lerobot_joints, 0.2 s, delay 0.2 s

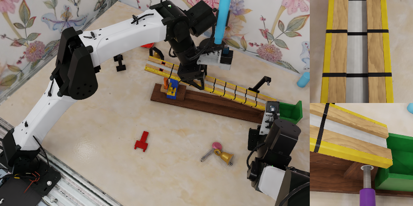R joints 10 107 44 33 1 -16, 464 -226 52, 85 13 -51, 29 -92 25, 13. L joints -27 140 138 -67 21 41, 469 2 118, 14 -47 -87, -95 -31 1, 50. Camera -7 -140 714, 46 30 -83, 54 -84 -1
{"right_j1.pos": 10.4, "right_j2.pos": 107.1, "right_j3.pos": 43.9, "right_j4.pos": 32.8, "right_j5.pos": 0.7, "right_j6.pos": -16.2, "right_grip.pos": 14, "left_j1.pos": -26.6, "left_j2.pos": 140.3, "left_j3.pos": 138.4, "left_j4.pos": -66.7, "left_j5.pos": 21.2, "left_j6.pos": 41.3, "left_grip.pos": 53}

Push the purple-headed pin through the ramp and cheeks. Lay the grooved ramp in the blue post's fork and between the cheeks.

{"right_j1.pos": 10.6, "right_j2.pos": 109.3, "right_j3.pos": 47.5, "right_j4.pos": 31.1, "right_j5.pos": 0.6, "right_j6.pos": -15.6, "right_grip.pos": 0, "left_j1.pos": -26.6, "left_j2.pos": 138.9, "left_j3.pos": 136.1, "left_j4.pos": -65.0, "left_j5.pos": 21.3, "left_j6.pos": 41.3, "left_grip.pos": 79}
